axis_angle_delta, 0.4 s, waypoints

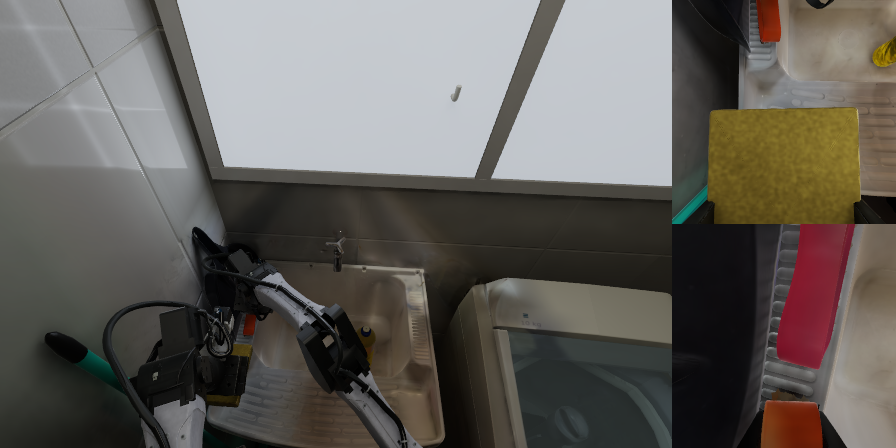R 409 252 278, 26 28 -92, 13 -96 -25, 26. L 173 224 440, 41 0 -91, 0 -100 0, 71. Camera -75 -8 1119, 70 4 -71, 6 -100 1

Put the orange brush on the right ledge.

right position: -1.0 -5.8 4.3; rotation: -0.66 -0.32 0.68 0.6; gripper: 2.1
left position: 0.0 0.0 0.0; rotation: 0.63 -0.29 0.72 0.3; gripper: 6.5
